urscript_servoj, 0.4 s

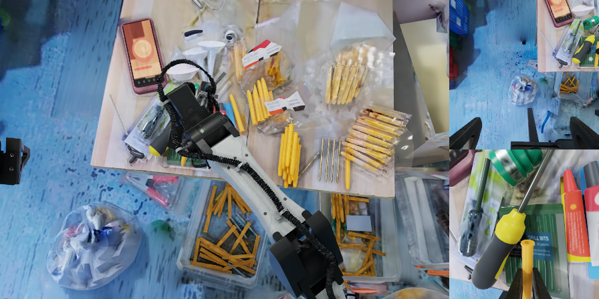R joints 44 144 131 -55 0 47, 420 87 50, 28 26 -92, -3 -96 -28, 10. L joints 13 78 98 -85 5 11, 274 357 296, 45 1 -89, 2 -100 0, 94. Camera 106 -33 975, 31 4 -95, 13 -99 0
servoj([0.7628, 2.5116, 2.2890, -0.9563, 0.0067, 0.8261]) # right
rq_move(227) # right
servoj([0.2288, 1.3593, 1.7141, -1.4752, 0.0924, 0.1839]) # left
rq_move(0) # left

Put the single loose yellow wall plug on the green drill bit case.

servoj([0.7637, 2.5158, 2.2922, -0.9727, -0.0108, 0.8346]) # right
rq_move(255) # right
